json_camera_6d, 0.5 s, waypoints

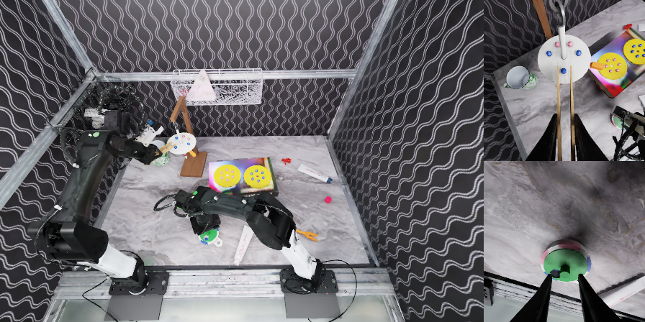R -139 276 827, -3 65 76, 91 -29 28, 39. L -318 -30 770, 29 10 95, 86 41 -30, 21. Camera 867, -1 -63 -78
{"right": {"position": [-0.139, 0.276, 0.827], "rotation": [-0.406, -0.702, 0.585, 0.914, -0.290, 0.285], "gripper": 0.039}, "left": {"position": [-0.318, -0.030, 0.770], "rotation": [0.424, -0.905, -0.039, 0.858, 0.415, -0.304], "gripper": 0.021}}

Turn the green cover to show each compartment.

{"right": {"position": [-0.138, 0.283, 0.835], "rotation": [-0.413, -0.704, 0.578, 0.911, -0.322, 0.259], "gripper": 0.025}, "left": {"position": [-0.318, -0.029, 0.770], "rotation": [0.424, -0.905, -0.038, 0.858, 0.414, -0.303], "gripper": 0.021}}
